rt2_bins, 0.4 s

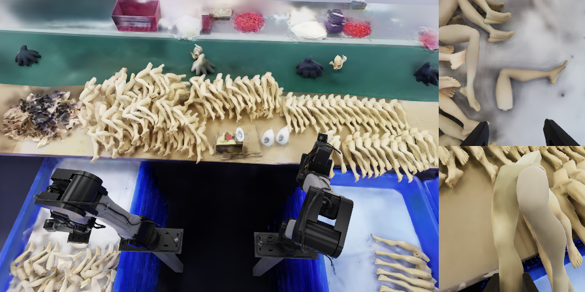R 305 -366 67, 65 -42 -63, -36 -91 22, 20. L 24 524 -74, -9 50 -86, 99 9 -5, 49. Camera -192 -5 951, 52 1 -85, 4 -100 1

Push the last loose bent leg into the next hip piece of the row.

0 128 128 126 128 130 129 255 128 128 125 127 129 129 116
